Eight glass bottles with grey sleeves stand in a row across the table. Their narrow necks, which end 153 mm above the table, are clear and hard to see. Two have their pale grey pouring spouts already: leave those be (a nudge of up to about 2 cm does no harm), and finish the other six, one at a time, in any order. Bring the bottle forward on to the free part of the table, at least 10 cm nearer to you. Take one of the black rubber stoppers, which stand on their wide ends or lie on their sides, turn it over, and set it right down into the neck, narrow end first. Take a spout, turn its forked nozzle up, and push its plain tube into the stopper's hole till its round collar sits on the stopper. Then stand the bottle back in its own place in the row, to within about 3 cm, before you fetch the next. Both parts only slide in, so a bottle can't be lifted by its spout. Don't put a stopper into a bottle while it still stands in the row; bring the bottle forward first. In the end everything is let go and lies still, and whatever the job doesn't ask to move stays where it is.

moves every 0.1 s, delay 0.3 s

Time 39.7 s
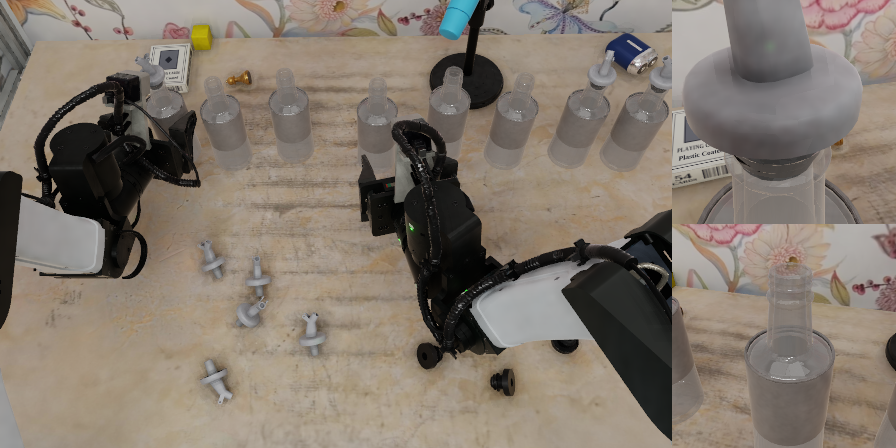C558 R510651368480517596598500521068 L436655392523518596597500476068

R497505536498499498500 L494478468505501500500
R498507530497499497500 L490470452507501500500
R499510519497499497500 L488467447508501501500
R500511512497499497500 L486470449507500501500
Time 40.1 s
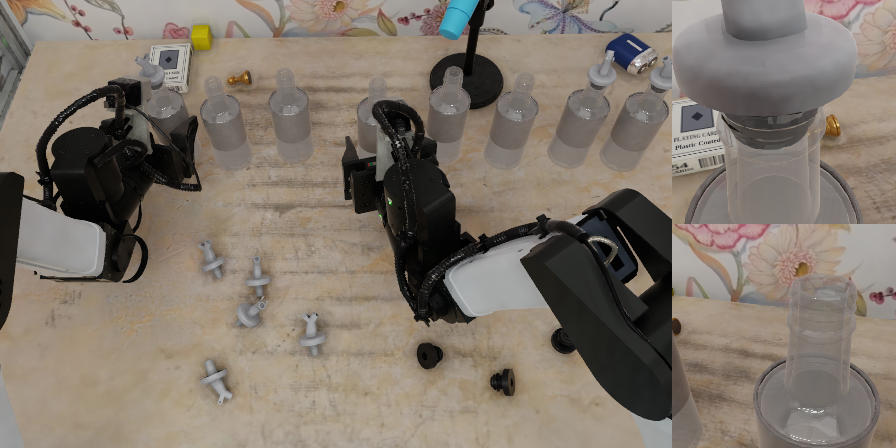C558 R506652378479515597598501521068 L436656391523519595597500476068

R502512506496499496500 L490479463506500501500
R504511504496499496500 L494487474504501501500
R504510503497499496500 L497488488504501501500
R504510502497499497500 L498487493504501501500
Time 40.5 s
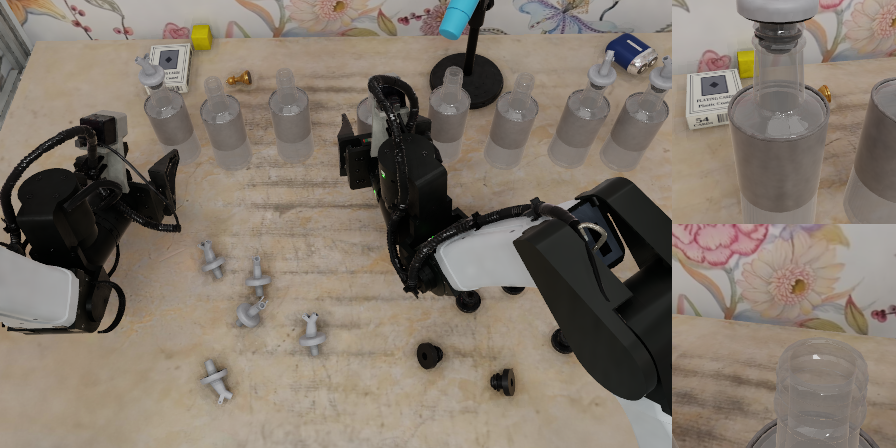C558 R505651386480514597598502520068 L432654374522520595598499478068

R504509502497499497500 L499483496505502501500
R504509502497499497500 L499483496505502501500
R504508502498499497465 L499484496505501501500
R502506501499500498465 L499485496505501501500
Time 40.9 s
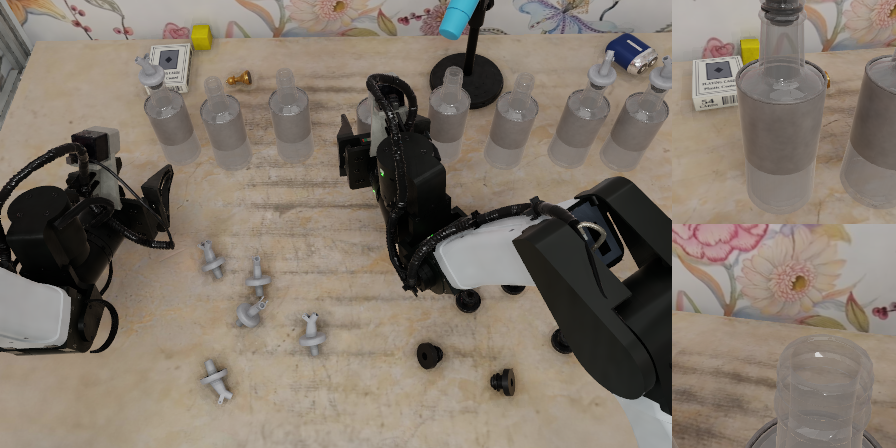C558 R505651386480515597598502520068 L431655370522522595598498478068

R500504500499499498481 L499487497504501501500
R500504499499500499482 L499492499503501501500
R500504499499500499482 L500496499
R500504499499500499482
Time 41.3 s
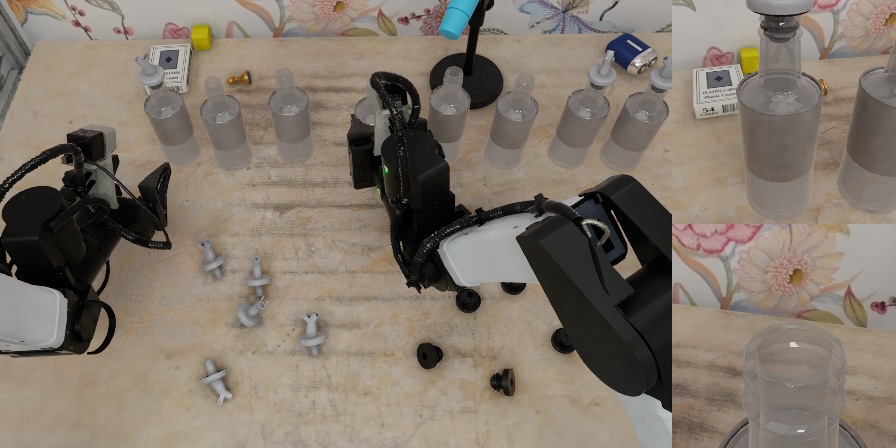C558 R506652387479516596598501521053 L431652369522519596597499477068

R500504499
R500504499
R500504499
R500503499
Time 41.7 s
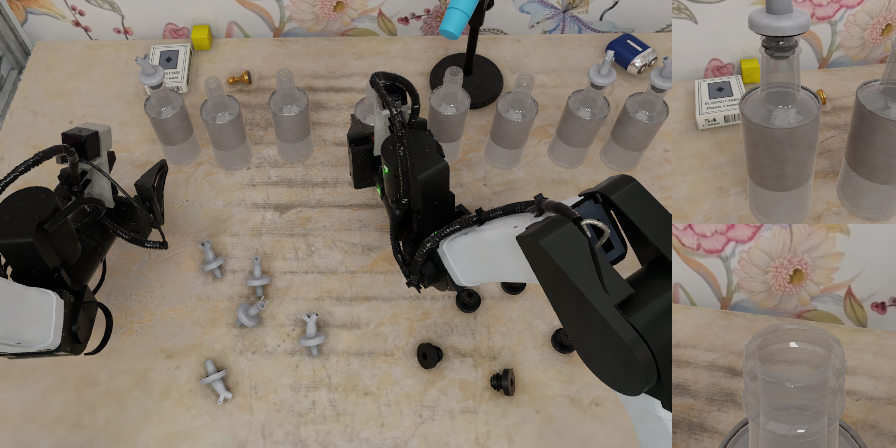C558 R506652387479516596598501521053 L430650369523517596597499477068

R500504499
R500503499
R500504499
R500503499
R500503500
R499484500502500501490
R499465501505500503490
R499456485506496504490
R499448469508493505490
R496453446507480504490
R489456434508469504490
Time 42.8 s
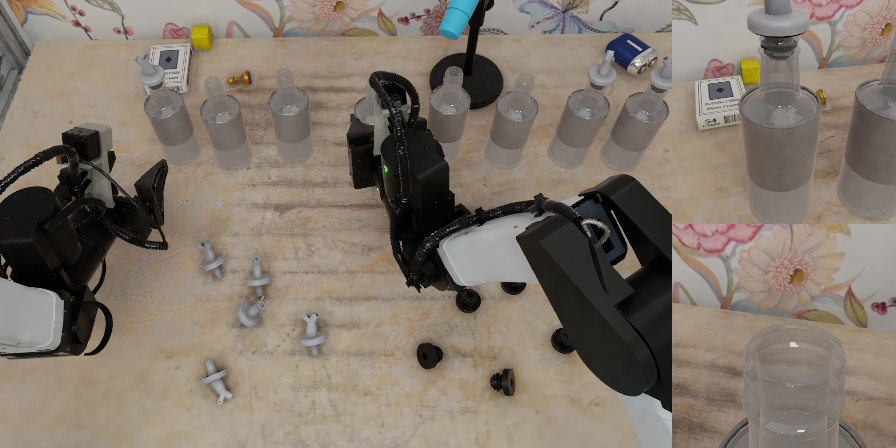C558 R506652387479517596598500521053 L430650369523517596597500477068

R480462436508456504490
R474468443508449504490
R476467453509447506490
R483467456509449507490
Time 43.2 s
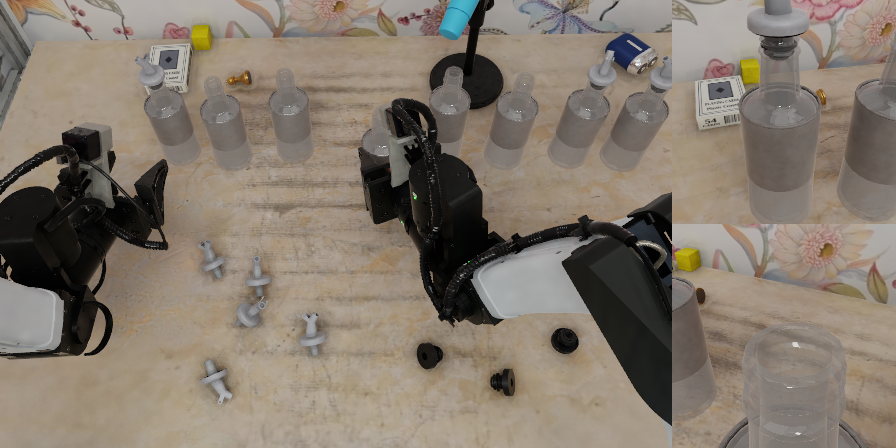C558 R508652374468522592594498533053 L430650369523517596597500477068

R487470462510458507490
R489473468510466507490
R491479479510478507490
R495486491509488506490
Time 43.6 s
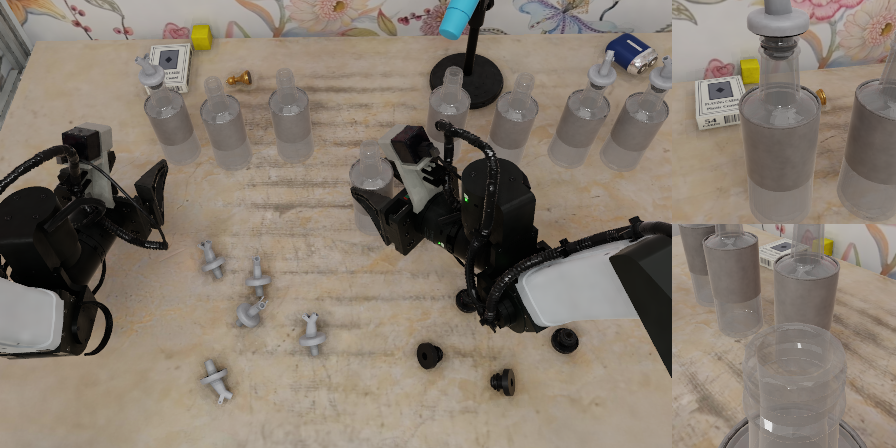C558 R503652360428523565567500574053 L430650369523517596597500477068

R498490497507495505490
R499493499504498504490
R500498498501499502490
R502503498499500501490
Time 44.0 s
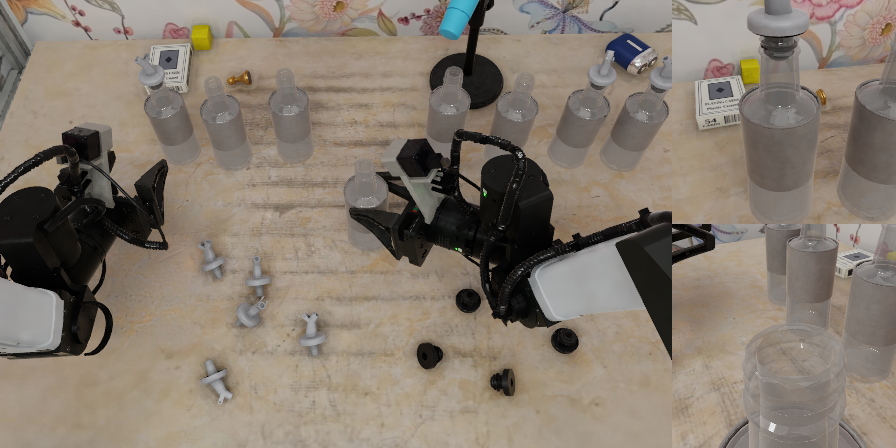C558 R501652355415519550551500586053 L430650369523517596597500477068

R502502498
R502502498
R502502498
R502502498
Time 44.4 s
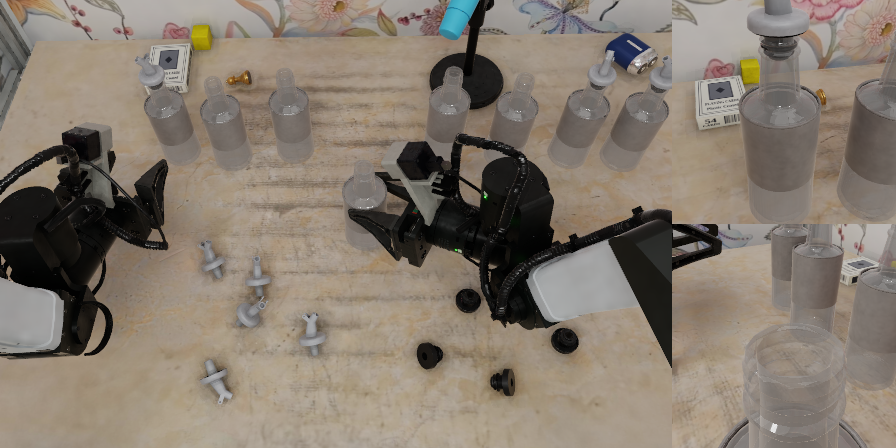C558 R501652354414517548549498587053 L430650369523517596597500477068

R502502498
R502502498
R502502498
R502502499
R501502500
R501502500
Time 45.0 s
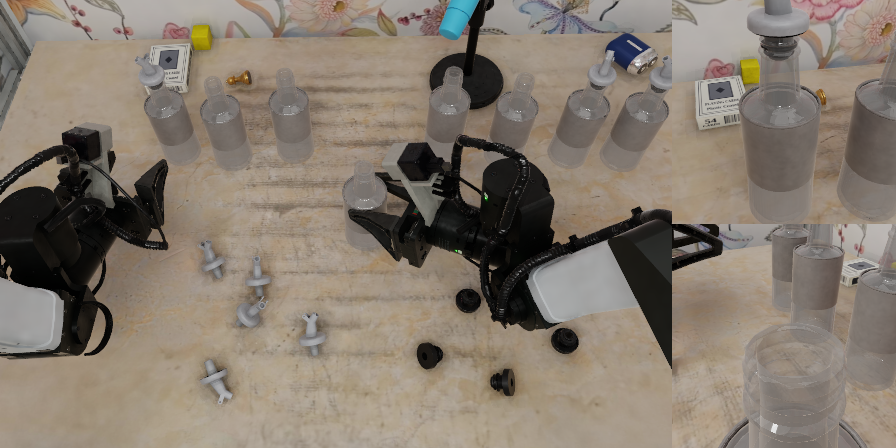C558 R501652354414516549549498587053 L430650369523517596597500477068

R501502500
R501502500
R501502499
R500502499
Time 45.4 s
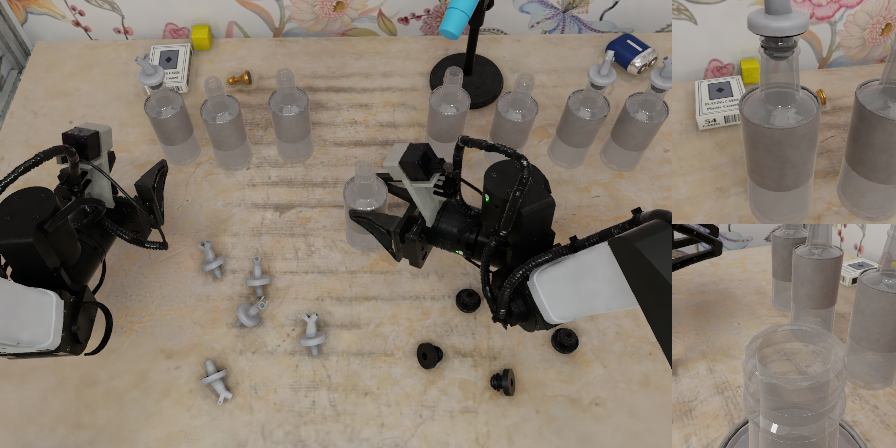C558 R501652354414516549549498587053 L430650369523517596597500477068

R500502499
R500502499
R500502499
R500502499499500499523 L507505495495502502476
R500502499499500499523 L514509489490504504476
R500500500500500500518 L535514474482510508487
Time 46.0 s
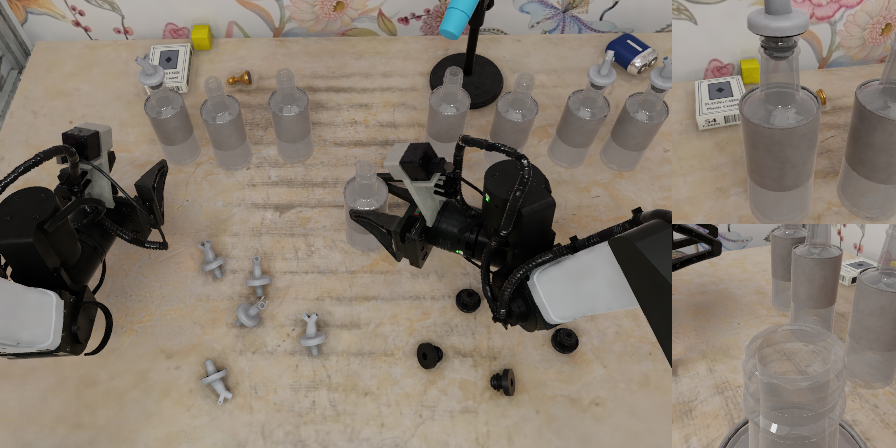C558 R501652354414516549549499587053 L430650369523517596597500477068

R498488505505500502500 L555521460475517511500
R504477501509499504500 L569530449470522515500
R510471496510497505500 L572539443466524518500
R531467490511499506500 L572543441464525522500
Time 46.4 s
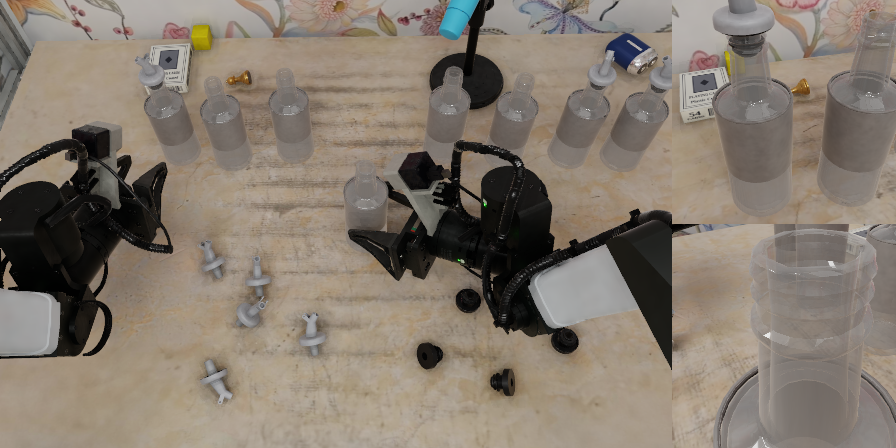C558 R502657352415522547549504587074 L434649366525522594597501474045

R548460486513501506500 L570538443466526525500
R564451498517507508500 L568526446471527526500
R571446511520512510500 L565520446474528527500
R577450522519517510500 L564518445476530529500
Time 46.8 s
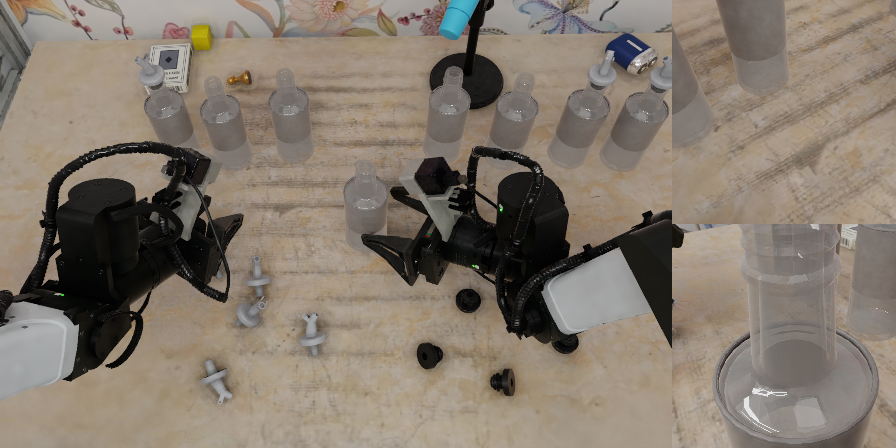C558 R506658351415522547550505587074 L459652350544548576585505447045

R580455525517519510500 L562521444477531531500
R577457525515519508500 L559525442477532534500
R573459524515517507500 L555525440478533535500
R552474517509512505500 L552521441480535536500
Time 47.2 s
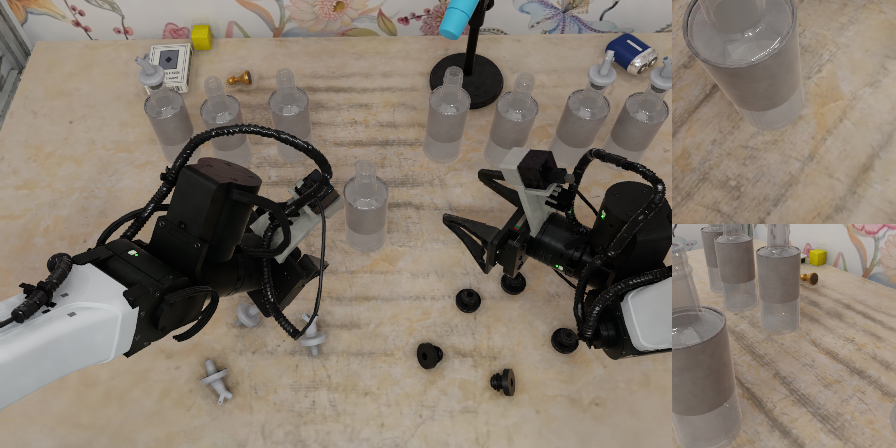C558 R535651354425512565565501576074 L489652333551573545557510419045

R534485512504507504500 L549519441481536537500
R513490508502502502500 L548517446484534536500
R503491504 L546516450486532534500
R498491503503499501500 L535515465491523525500
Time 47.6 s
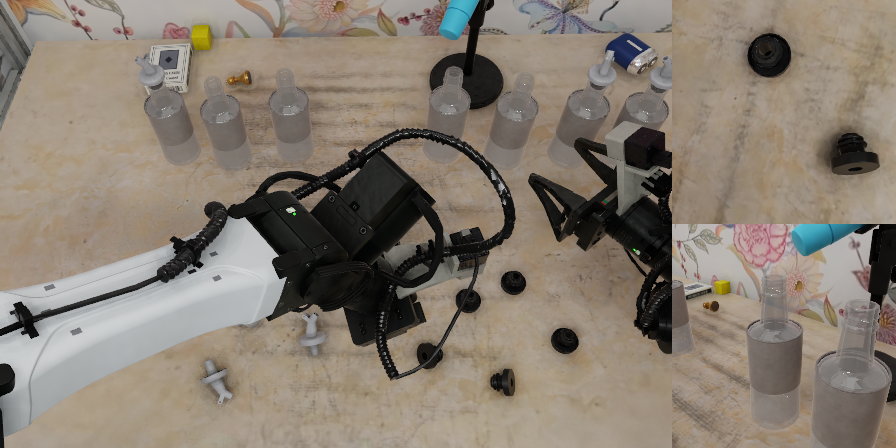C558 R559645360440503580580500560074 L515654317539591516520509402045

R498491502503499501500 L525514478495515516500
R499490503503499501500 L501514486496508513500
R499490503504499500500 L490513495496503511500
R499491502504499500500 L485515496496501510500
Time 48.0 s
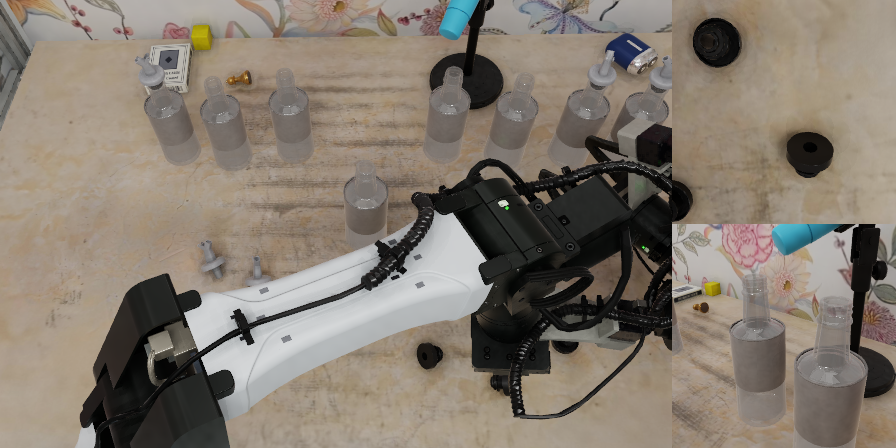C558 R561645361441503581581501559074 L539653306525597502489505401045

R499493501 L487516496496501509500
R499495500 L490517497497501508500
R499497500 L491517498497500507500
R499498500 L493514499498500506500
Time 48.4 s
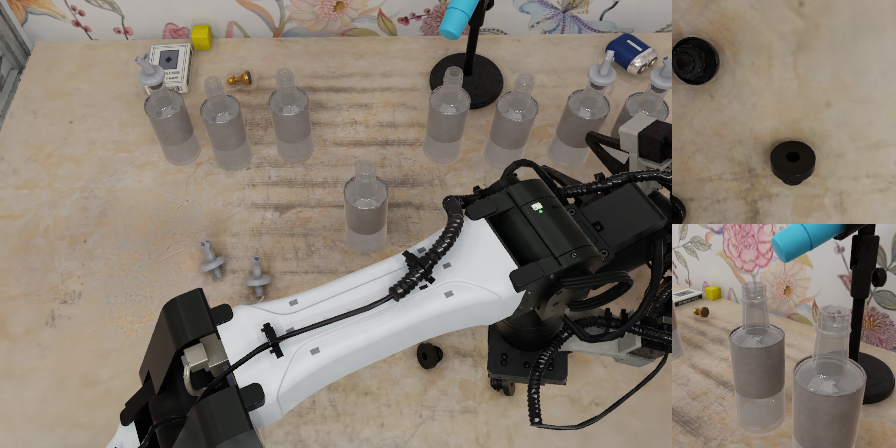C558 R561644362441502580580501559074 L542653303520598500482504402045

L495508499498500503500
L498502500
hold
hold
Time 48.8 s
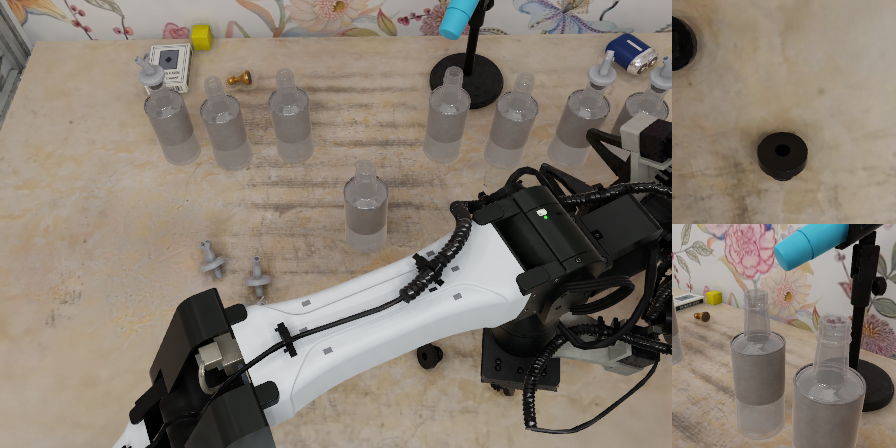C558 R561642362440500580580499560074 L540656302515599498482501402045

L501498500
L501498499
L501498499
L501498499
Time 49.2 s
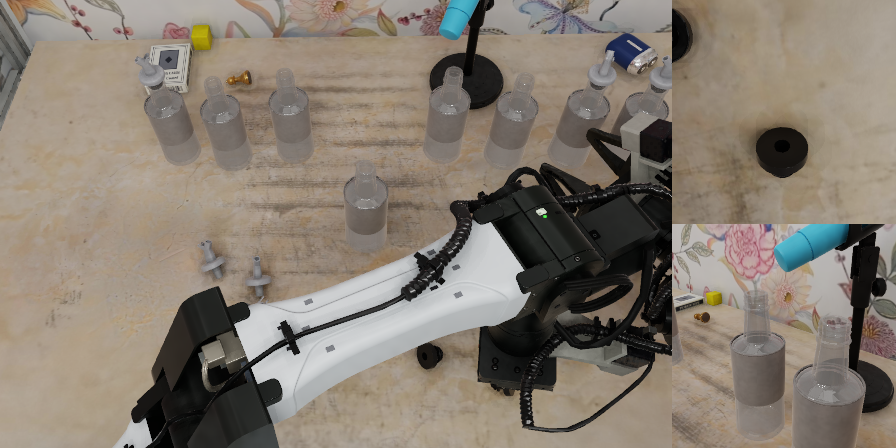C558 R561642362440500580580499560074 L539657303513599498482500402045

L501498499
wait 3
L503499502501500499500
L505500504502500498500
L508510505502500497500
L511520505502500496500
L509532503
L509534502501500498500
L509529501501500498500
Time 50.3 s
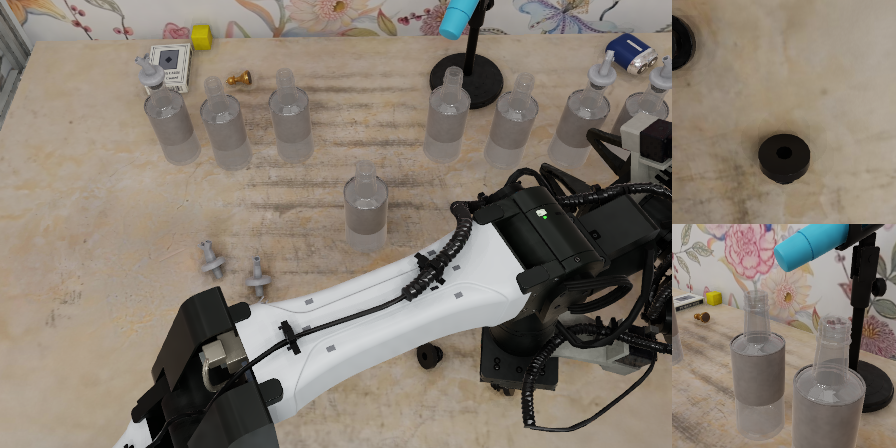C558 R561642362440500580580499560074 L540657303514599498482500402045

L508525500501500499500
L505522499
L501521497499500502500
L499518497
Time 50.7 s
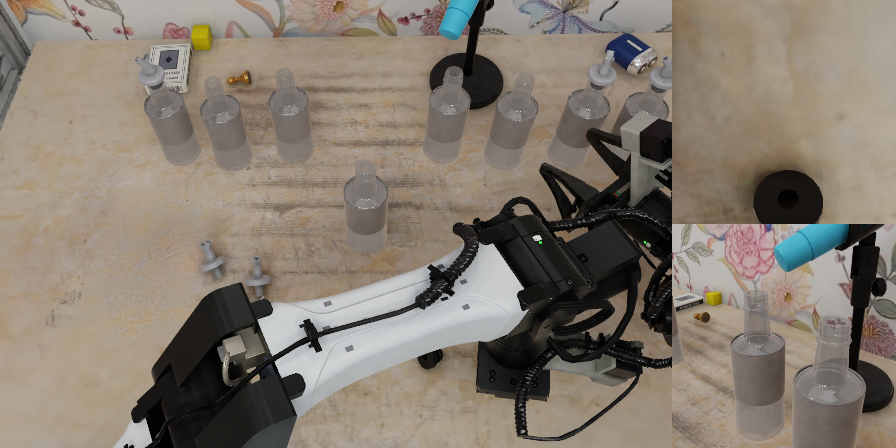C558 R561642362440500580580499560074 L541668303515599498482501402045

L499516497
L498515496499500503500
L498515496499500503500
L498515496499500503500
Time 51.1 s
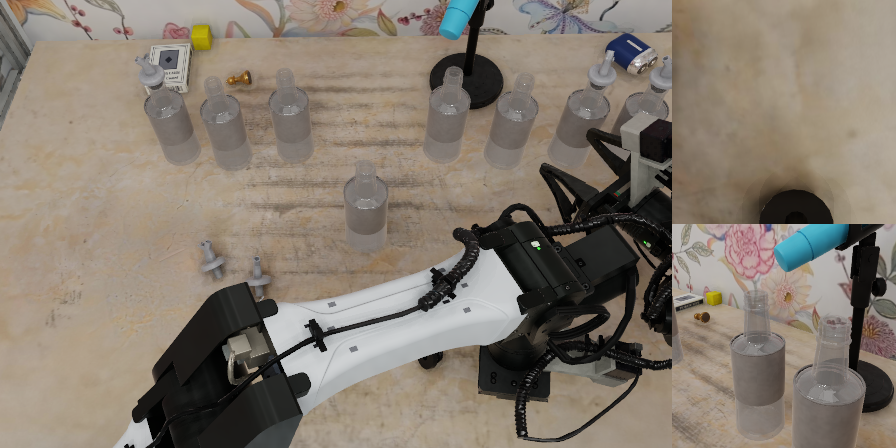C558 R561642362440500580580499560074 L541670304516599498482501402045

L498514497499500503500
L498513498499500503463
L498509498499499502463
L499504498500499501481
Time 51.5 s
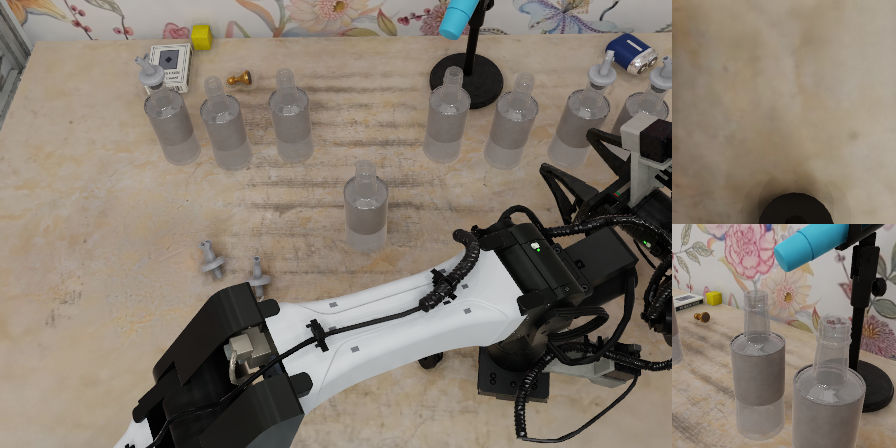C558 R561642362440500580580499560074 L541671304515599498482501402045

L499502499500499501482
L499502499500500501482
L499502499
L499502499
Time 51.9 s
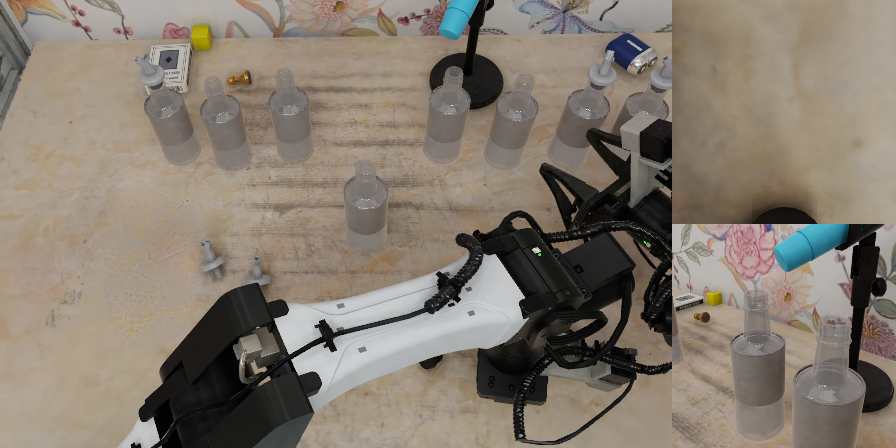C558 R561642362440500580580499560074 L541673303514599498482500402028

L500502499
L499502499
L499502499
L499502499
L499502499
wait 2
L499502499
L498484499499499498490
L497467499499499497490
R494500497500498500500 L498431510500495483490
R487499495500497500500 L498395521500492470490
R465500486500491500500 L494371539502488454490
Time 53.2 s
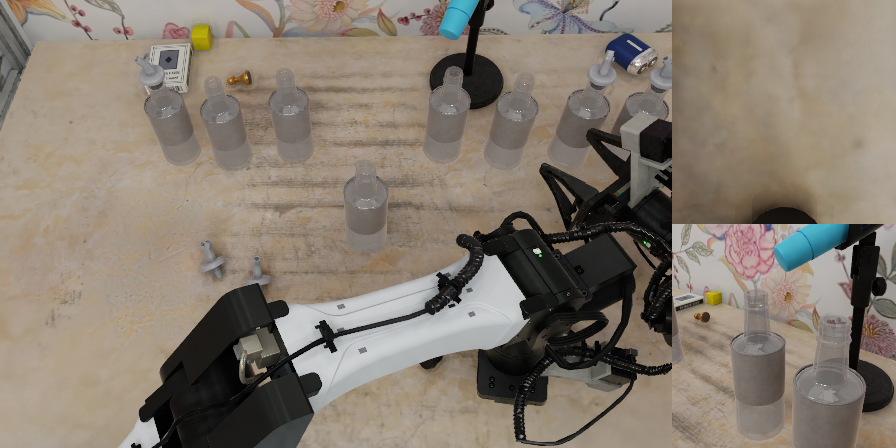C558 R561642362440500580580499560074 L541673303514599498482500402028

R445500477500485500500 L494359560506484441490
R427500469499480500500 L483377565507485440490
R421498465500478500500 L479397563508488442490
R424495465501479500500 L475414559511493444490
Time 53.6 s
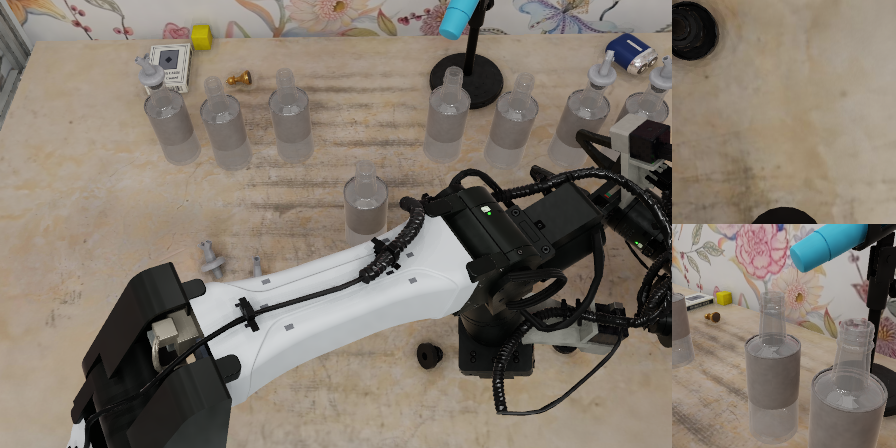C558 R555643361436501577577500564074 L536655308533594497492500400028

R429495466501480500500 L471418558516496445490
R450494476501486501500 L465418559523498447490
R467493485502491501500 L459416559530500449490
R486494495502496501500 L463426550530501459490
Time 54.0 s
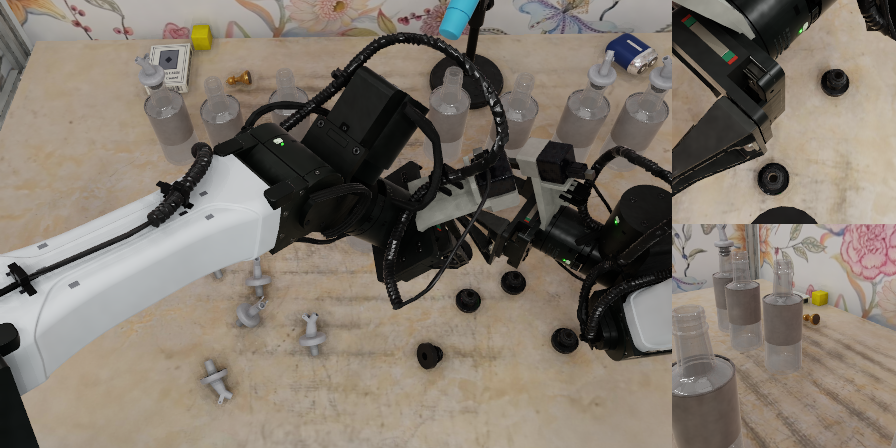C558 R528644351419502559559501581074 L523636328572569508513498401028

R496496499 L467438540529502468490
R499498500 L482450523522503480490
L492468511515503489490
R500498500 L497483505508502494490
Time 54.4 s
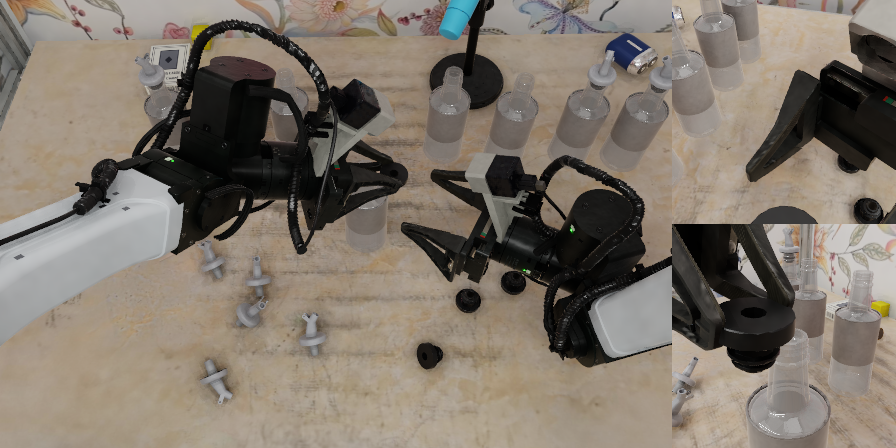C558 R517643346413501549549500587074 L508630348590536524525502403028

R500497500 L496491505505501497490
R500497500 L496495506504501498490
R500497500 L496495507504500498490
R500497500 L495495505502500499490
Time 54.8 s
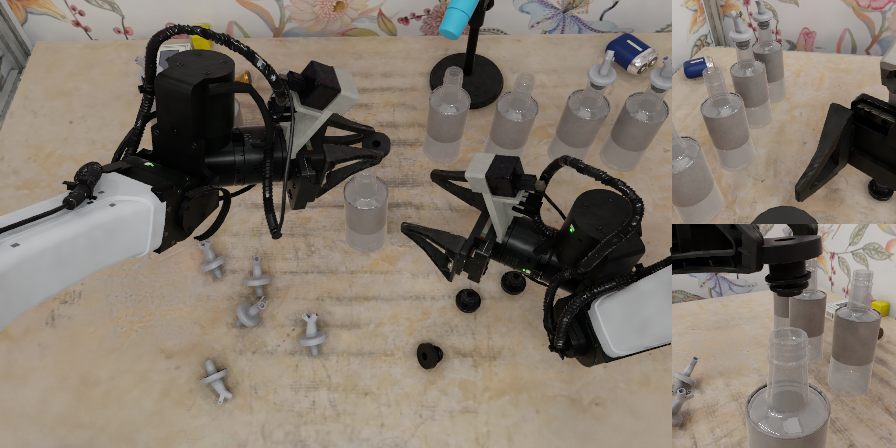C558 R517643346413501549549500587074 L505627352593525526525507403028

R500497500 L494496503500500499490
R500497500 L494491503
R500497500 L494489503
R500498500 L495487503503501498490
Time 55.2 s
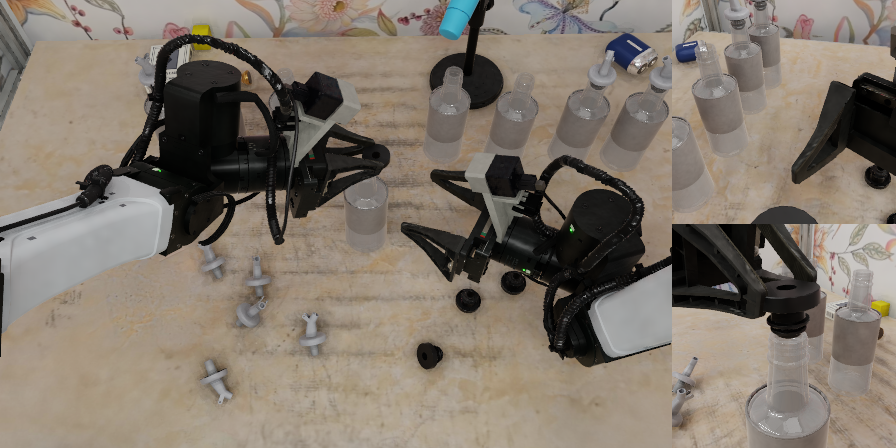C558 R517643346413501549549500587074 L505631352593527525525503403028

L496485503504501498490
L496485504504501498490
L497485504505500498490
L499485503505500499490
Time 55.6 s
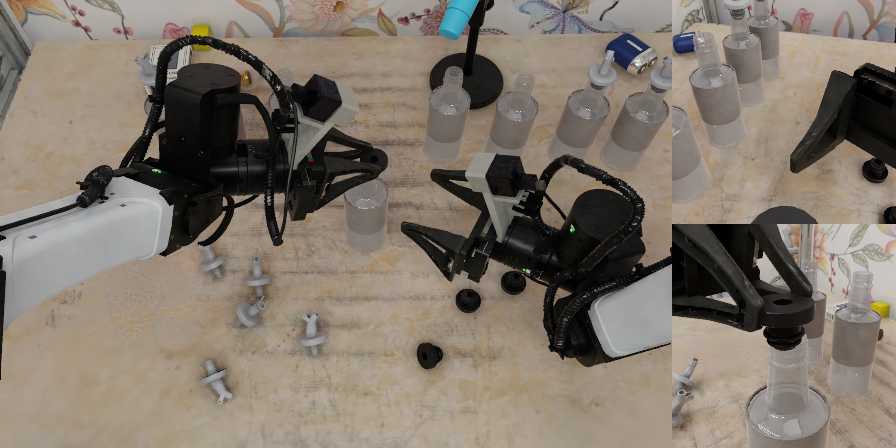C558 R517643346413501549549500587074 L504633352593528524525501403028

L501485502505501499490
L501486502505501499490
L501487501504501499490
L500492500
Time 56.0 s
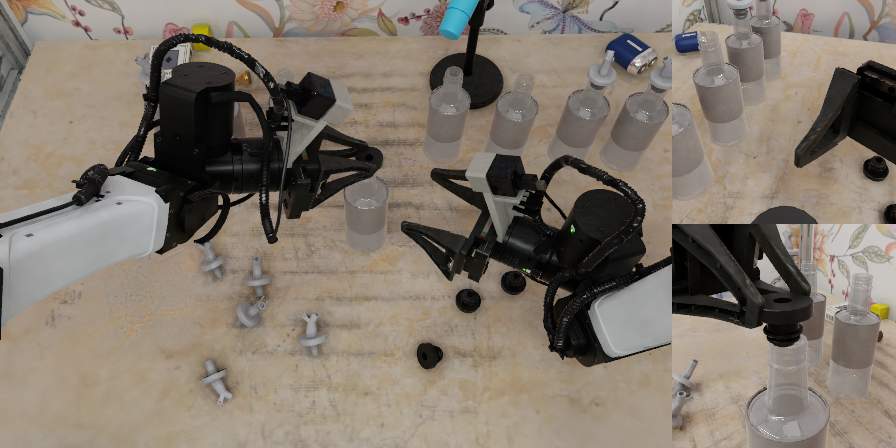C558 R517643346413500549549500587074 L503632352593528524525501403028

L500494500
L500494500
L499495500
L499496500
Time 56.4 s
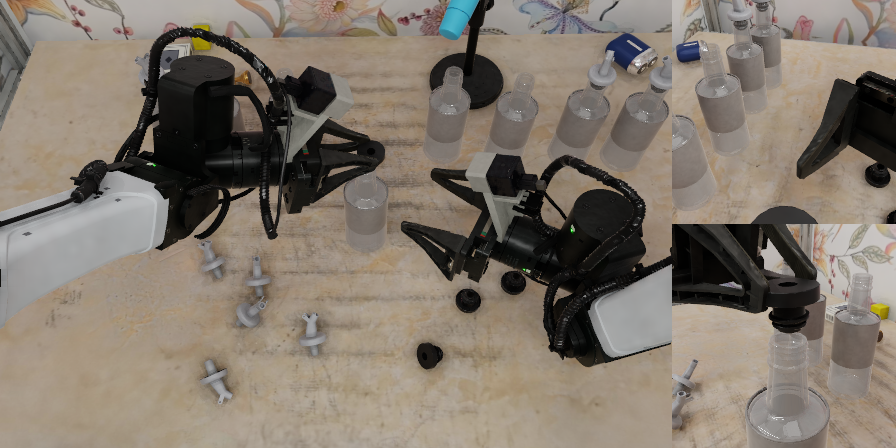C558 R517643346413500549549500587074 L504630353593527524524503403028

hold
hold
hold
hold
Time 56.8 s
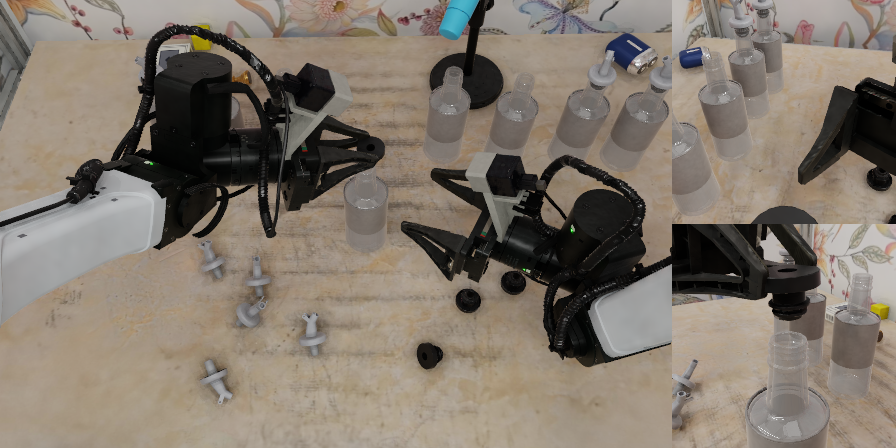C558 R517643346413500549549500587074 L504629353593526524524504403028

L499504500499499500490
L497507501
L496508502498498501490
L495510502498498501490
L497510501
L498510500
L499510500
L499510500
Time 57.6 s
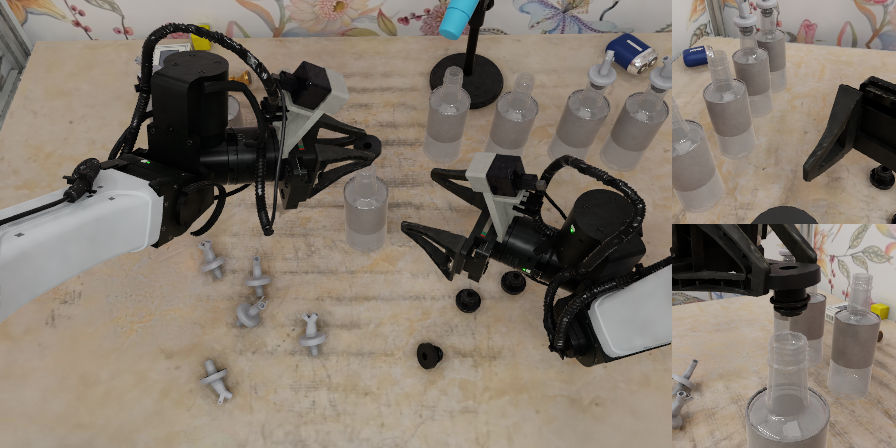C558 R517643346413500549549500587074 L503629353593526525525504403028

L499510499
L499510500
L499510500
L499509500
L499508500
L499506501
L500504501
L500502502
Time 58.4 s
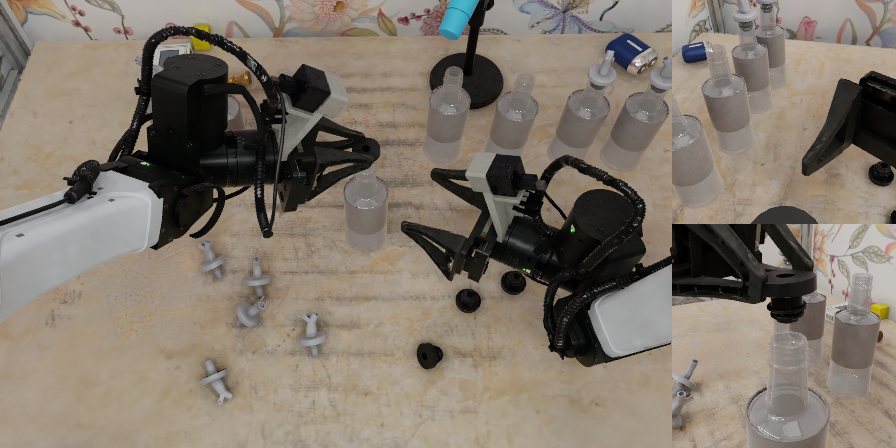C558 R517643346413500549549500587074 L502630353593527525525503403028

L500502501
L500503501
L500503501
L500503501
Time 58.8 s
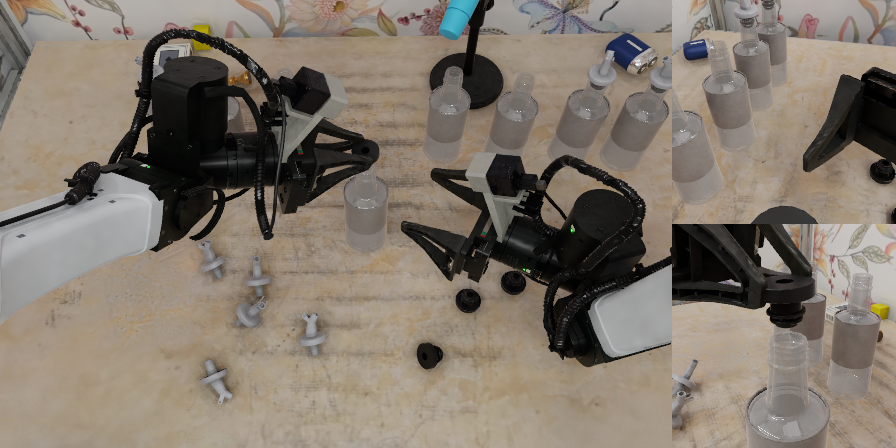C558 R517643346413500549549500587074 L502630353593527526526504403028

L500502500
hold
hold
hold
L500502500
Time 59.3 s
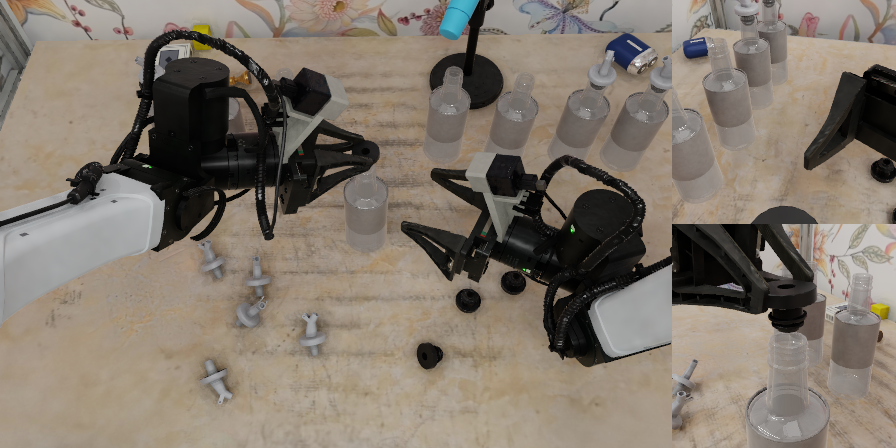C558 R517643346413500549549500587074 L502631353593527526526503403028

L500504500498500500490
L500510500497500501490
L500516501496500501490
L501518500495500501490
L500517500495500501490
L500510500497500501490
L500503500
L500501499
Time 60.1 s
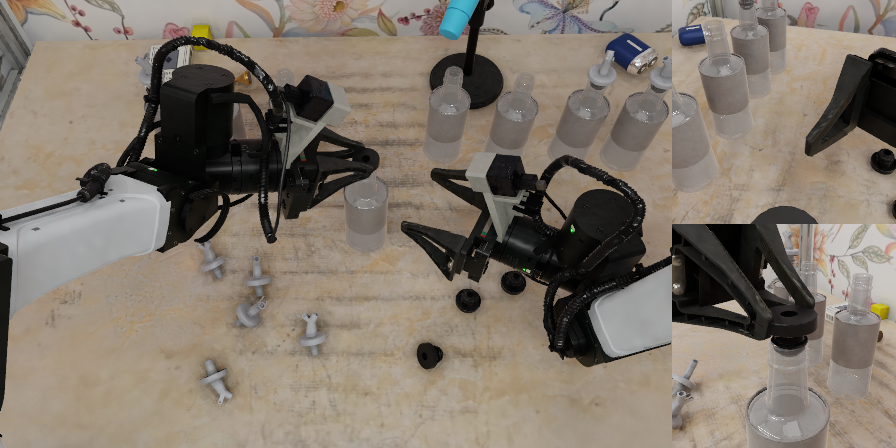C558 R517643346413500549549500587074 L502636354592529525526500403028

hold
R502496499 L500500499499500500529
R503493497499500499500 L500501499499500500529
R504489496 L500501499499500500522
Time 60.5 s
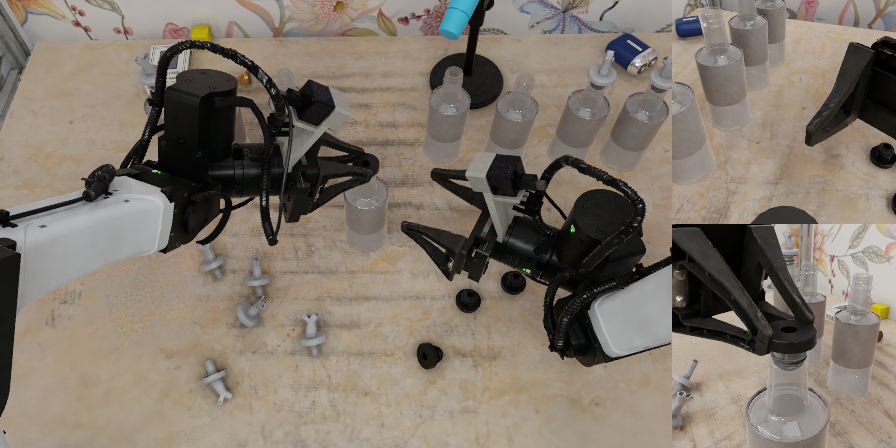C558 R517643346413500549549500587074 L502637354592530524526499403028

R505485495500500500500
R505491495 L492497495499501500500
R505500496 L484492490499502501500
R504505497497500499500 L469492483497499505500
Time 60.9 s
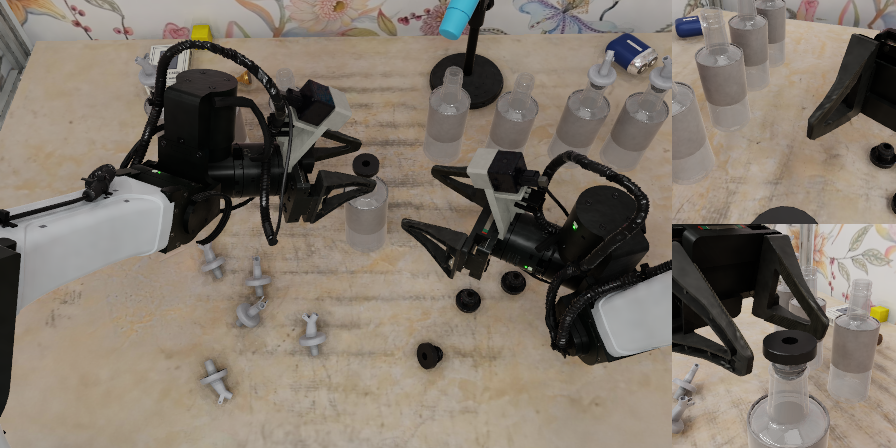C558 R517641346413500549549500587074 L502637354592530524526499403055

R503505497497500499500 L460486476498497508500
R503505497 L450501460495494520493
R503504497 L443523449491490531493
R503503497 L436548436484491542495
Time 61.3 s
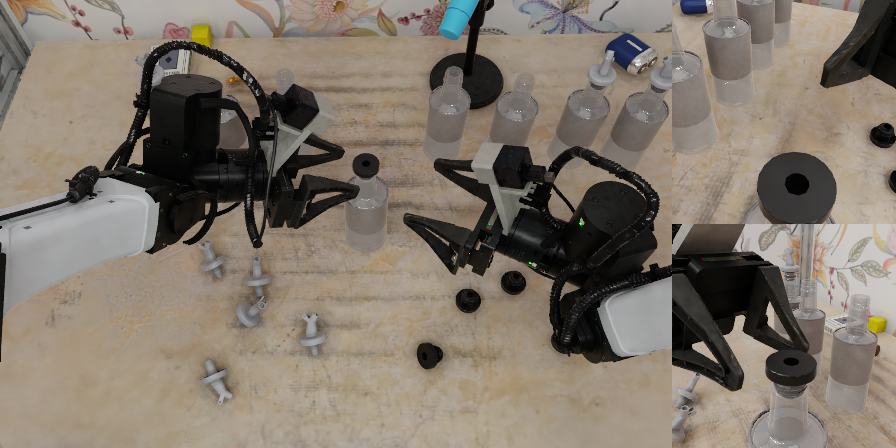C558 R517637346413499549549498587074 L497640353591534525528495404055

R502500498 L430562429479493549500
L432559433479498549500
L436552436479502546500
L455534453486504533500
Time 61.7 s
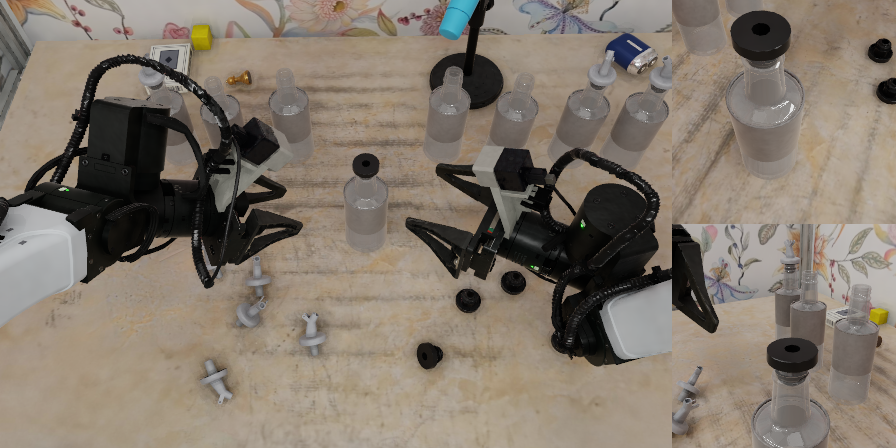C558 R518639345413500549549500587074 L479643340575559531540498408049

L472518468491504521500
L485506481496504511500
L492498489499503505500
L497496492500503502500
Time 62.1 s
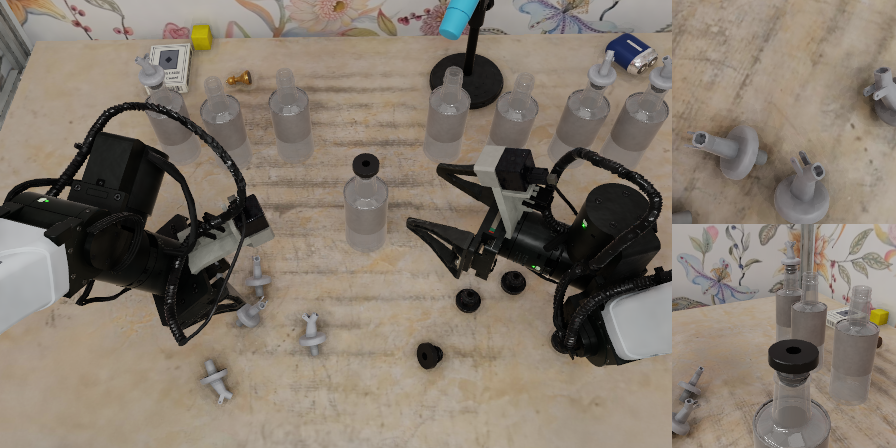C558 R518638345413500549549500587074 L462658326544588519542498409048

L499495493
L500495494
L500495495
L500497496
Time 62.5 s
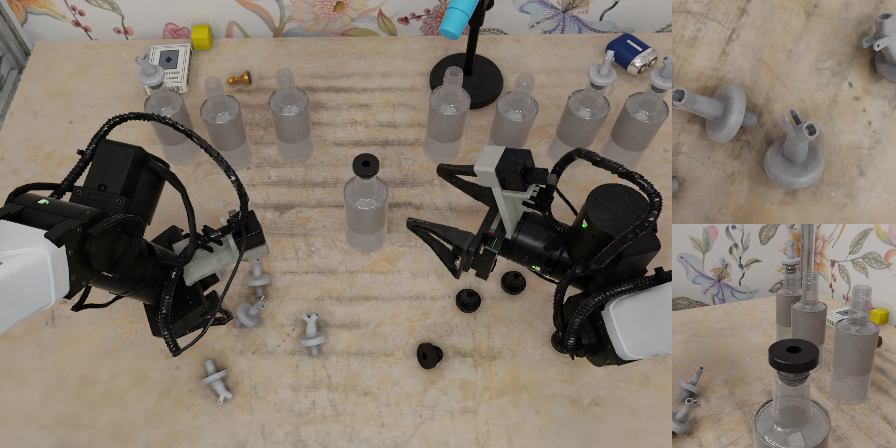C558 R518639345413500549549500587074 L460660323539591516541499409048

L500499498
hold
hold
hold
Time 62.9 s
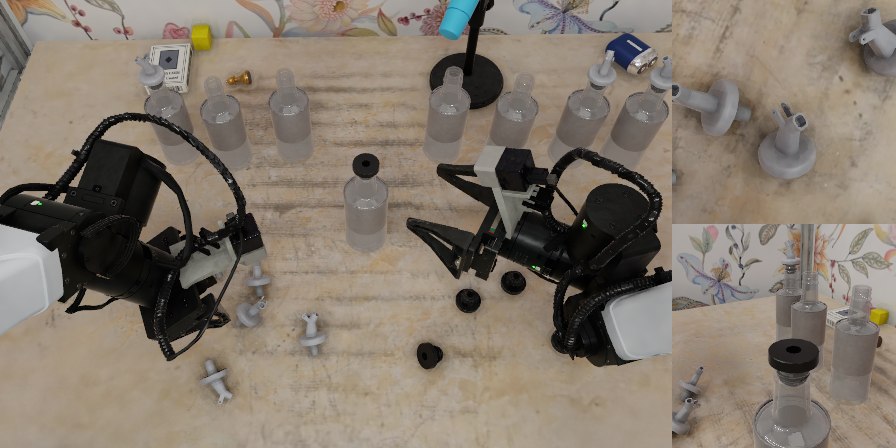C558 R518639345413500549549500587074 L459658322539591516539499408048

hold
L501501502498497506500
L501502503495495513500
L509509509495495513500
L514517516497495511500
L513529515498496507500
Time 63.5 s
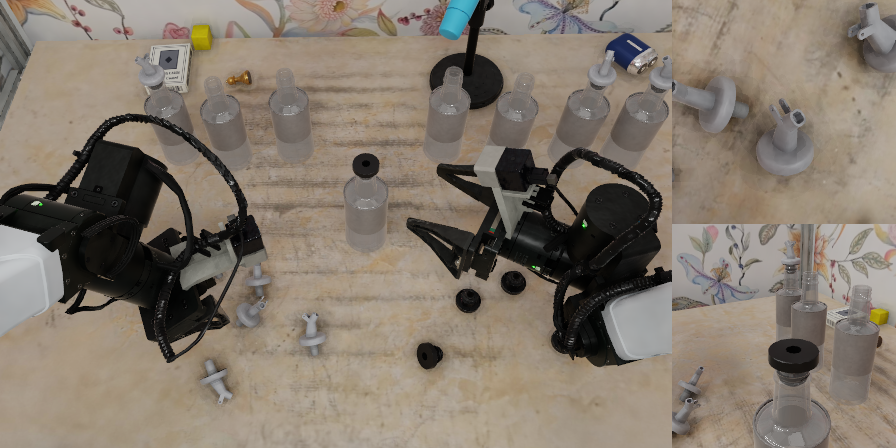C558 R518639345413500549549500587074 L459658321536592515539500408048

L512532515500497503500
L509530514501497501500
L507529509501497500500
L505524503499497501500
